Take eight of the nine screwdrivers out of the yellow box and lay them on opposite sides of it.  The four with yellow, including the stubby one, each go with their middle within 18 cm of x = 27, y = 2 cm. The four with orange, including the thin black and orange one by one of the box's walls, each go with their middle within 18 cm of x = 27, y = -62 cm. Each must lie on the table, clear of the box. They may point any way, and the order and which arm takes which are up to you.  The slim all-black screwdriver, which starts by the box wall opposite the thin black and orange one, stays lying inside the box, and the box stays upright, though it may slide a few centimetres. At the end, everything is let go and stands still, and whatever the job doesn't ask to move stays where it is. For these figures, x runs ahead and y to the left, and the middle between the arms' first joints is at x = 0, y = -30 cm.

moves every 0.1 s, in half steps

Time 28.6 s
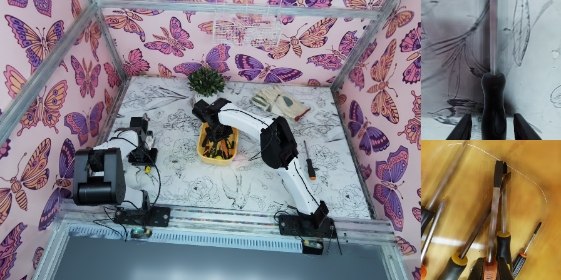C557 R515708387518595526592475529012 L436714355501600508600499494039

R492500506
R495502503
R498502501
hold
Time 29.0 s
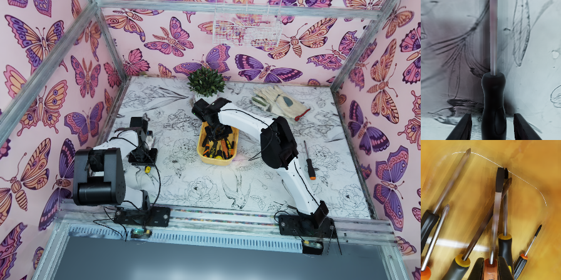C557 R514707388517595527593476528012 L436714355501600508600499494039

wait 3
R501504497
hold
R502504499
hold
R503504505499510498505
R506504513499520498505
R506504513499520498500
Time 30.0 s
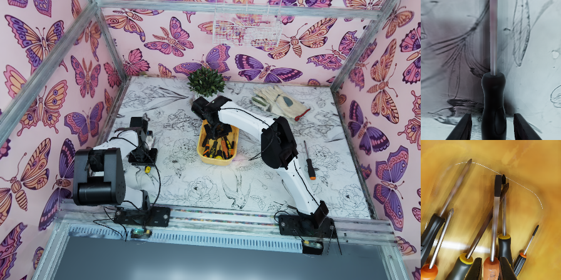C557 R512704389515595529594478525016 L436714355501600508600499494039

R512526506497516495500
R520548494490510490500
R521552495490506490500
R521554495492504489500
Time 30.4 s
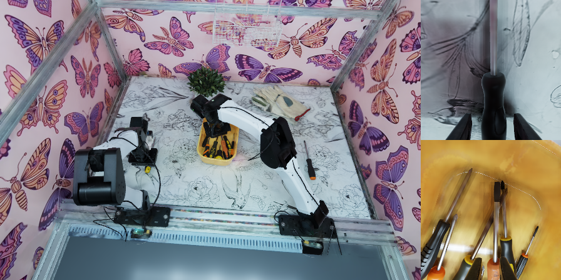C557 R512704390515595529595479522016 L436714355501600508600499494039

R522556497492504489500
R520554501493504490500
R517546503494504492500
R517544503494504492500
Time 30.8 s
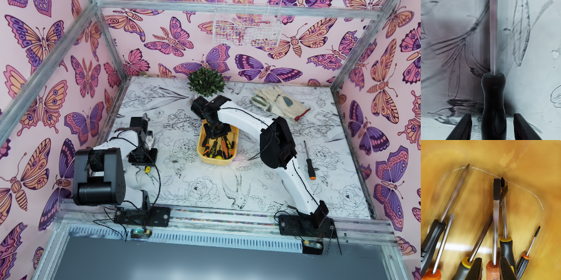C557 R512705390515595528595478522016 L436714355501600508600499494039

R517544503494504492500
R517544500494504492500
R517544500493504490500
R516538499494504492500
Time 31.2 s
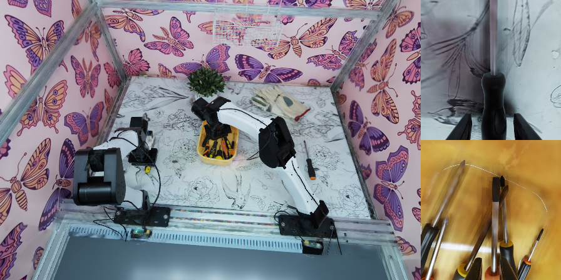C557 R514709390518595526595477521016 L436714355501600508600499494039

R510522500497502495500
R506502501
R499492503
R501492502
R501492502
R501494502
R501494502
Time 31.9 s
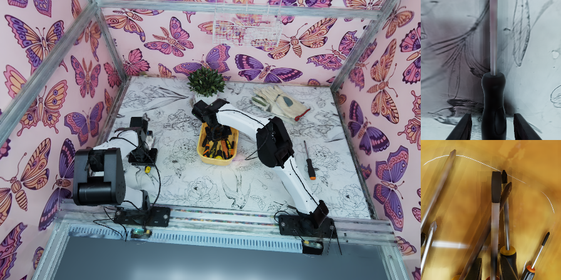C557 R515712389519595525595475521016 L436714355501600508600499494039

R501494502
R500494500
R500492500
R500492500
R500494500500500500484
R500494500500500500484
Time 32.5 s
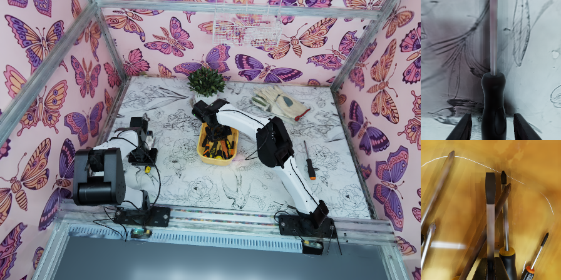C557 R515712390520595525595475521005 L436714355501600508600499494039

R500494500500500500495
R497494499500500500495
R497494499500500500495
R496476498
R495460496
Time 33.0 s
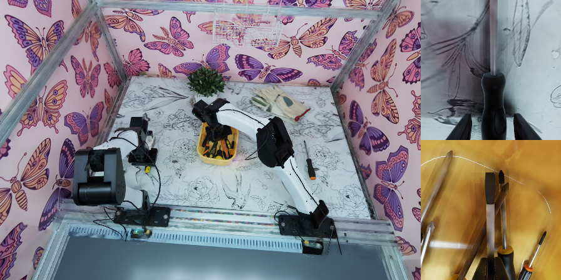C557 R515711390520595525595475520005 L436714355501600508600499494040

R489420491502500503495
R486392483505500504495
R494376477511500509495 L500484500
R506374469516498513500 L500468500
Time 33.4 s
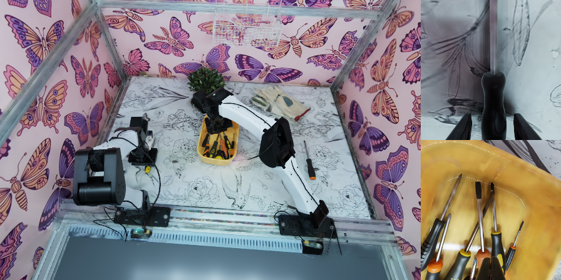C557 R514696390516594529596478518000 L436713355501600508600499494040

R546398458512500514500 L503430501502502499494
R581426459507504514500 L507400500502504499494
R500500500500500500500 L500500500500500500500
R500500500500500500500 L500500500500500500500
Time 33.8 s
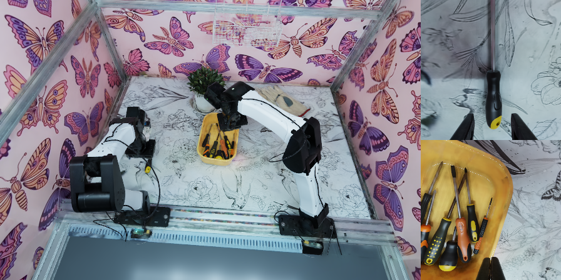C557 R523681385513593534597481515000 L436704358501599511600499494034

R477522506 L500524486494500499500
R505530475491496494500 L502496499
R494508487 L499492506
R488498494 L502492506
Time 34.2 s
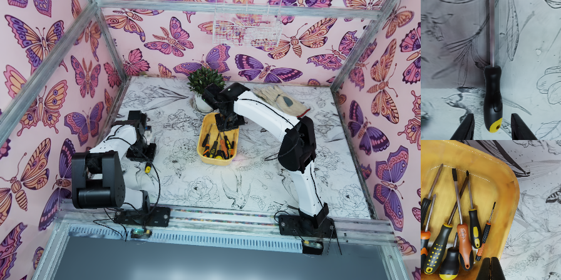C557 R523685385516594531597479515000 L436706356501600507600499494034

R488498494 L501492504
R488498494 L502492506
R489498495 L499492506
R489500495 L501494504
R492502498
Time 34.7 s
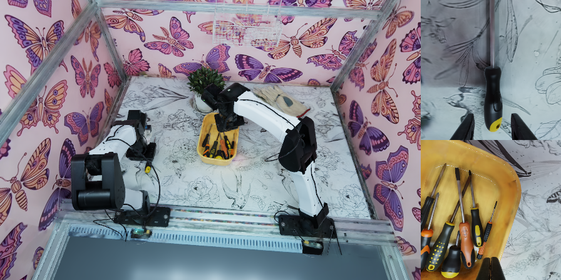C557 R522684384515594532597479516000 L436705357501600509600499494034

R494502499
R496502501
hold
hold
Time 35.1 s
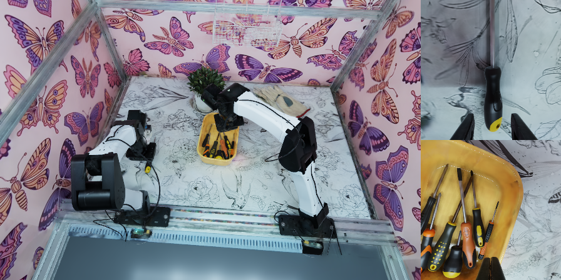C557 R522684384514594532597480516000 L436705357501600509600499494034

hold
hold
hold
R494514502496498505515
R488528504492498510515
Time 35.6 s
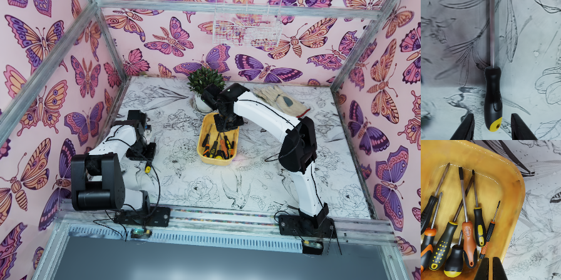C557 R521685384513594531597481517008 L436705357501600509600499494034

R480548506484494519512
R474562511479494526500
R469572514476492532500
R473578517476494532500
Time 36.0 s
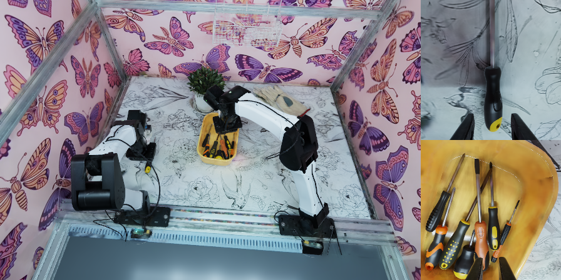C557 R518691384500597523598495521014 L436705357501600509600499494034

R475570513479494526500
R477570509482494520500
R481566508485494513500
R487564509487496509500
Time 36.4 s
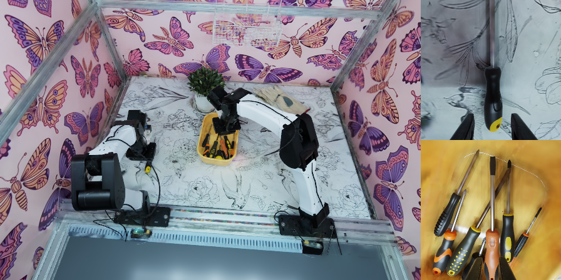C557 R515697385489598517597506524014 L436705357501600509600499494034

R492560510489498508500
R497556507489498505500
R500548507491500504500
R500546507493500500500
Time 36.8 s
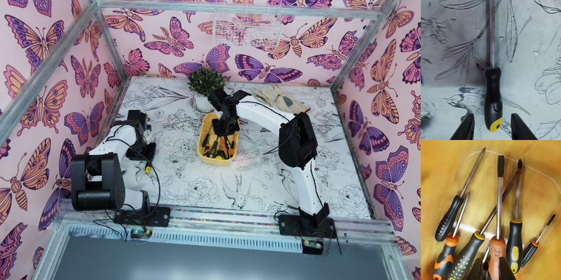C557 R513700385485598514596511525014 L436705357501600509600499494034

R502550506493500500500
R505554507493502497500
R506552505492502496500
R506544505492502496500
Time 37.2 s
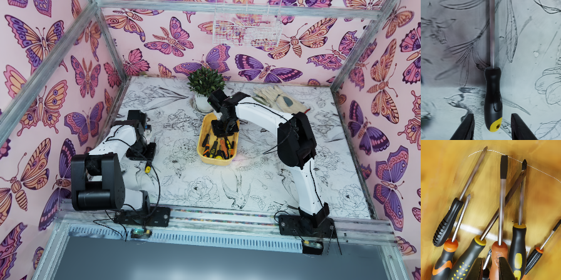C557 R513703385485598514596511526014 L436705357501600509600499494034

R508538504493502497500
R508532504495502496500
R508530504
R508530504495502496500
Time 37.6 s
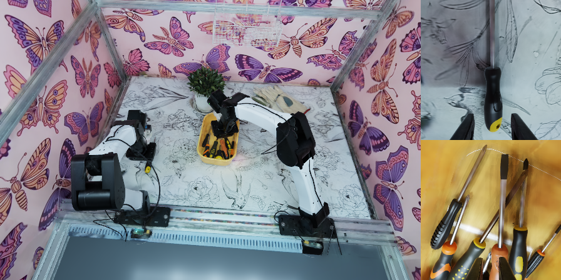C557 R512704386485598513596511525014 L436705357501600509600499494034

R509528503495502496500
R507520503
R503508501
hold
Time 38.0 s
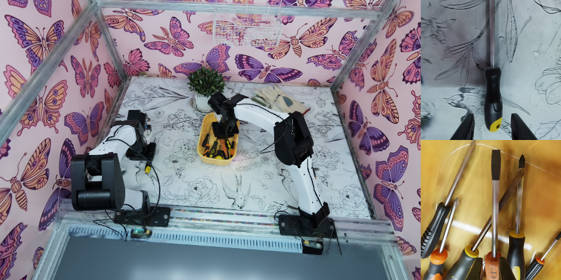C557 R514708386487598512596510524014 L436705357501600509600499494034

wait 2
R500500507501500502500
R501500516502502503500
R503500515
R502504513
R498508508
